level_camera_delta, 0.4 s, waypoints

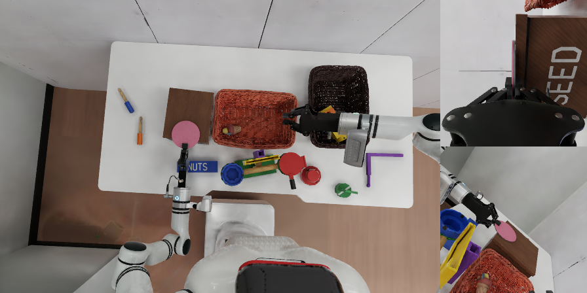R 189 703 135, -87 47 17, -19 -63 76, 16. L -124 837 67, 5 0 100, 0 100 0, 4. Camera 955, -1 100 8, 100 1 0

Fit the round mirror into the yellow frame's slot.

R504504494496505501499 L504491504500500500496
